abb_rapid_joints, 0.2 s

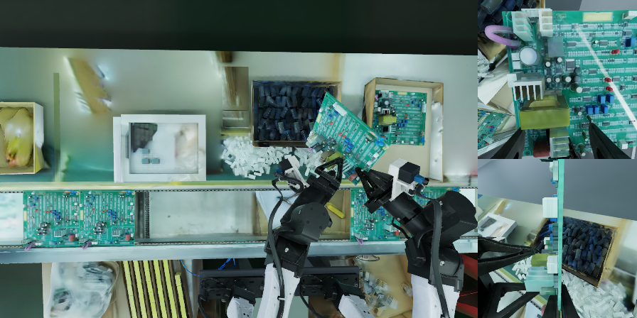R joints -14 83 72 -31 -43 -15, 402 -140 270, 69 54 -48, 48 -84 -25, 3. L joints -24 87 58 9 20 -107, 406 -83 250, 68 -66 -32, 49 8 87, 62. Camera 444 189 896, -2 -5 -100, -1 -100 5
T_ROB_R: MoveAbsJ [-13.6,83.0,71.5,-30.7,-43.0,-15.1], vmax, fine, tool0;
T_ROB_R: g_MoveTo 2.6;
T_ROB_L: MoveAbsJ [-23.5,87.2,58.4,8.7,19.8,-107.0], vmax, fine, tool0;
T_ROB_L: g_MoveTo 62.0;

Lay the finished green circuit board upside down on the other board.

T_ROB_R: MoveAbsJ [-14.4,83.3,72.9,-32.2,-41.7,-19.3], vmax, fine, tool0;
T_ROB_R: g_MoveTo 0.0;
T_ROB_L: MoveAbsJ [-20.6,78.8,52.5,3.7,20.9,-106.4], vmax, fine, tool0;
T_ROB_L: g_MoveTo 62.7;
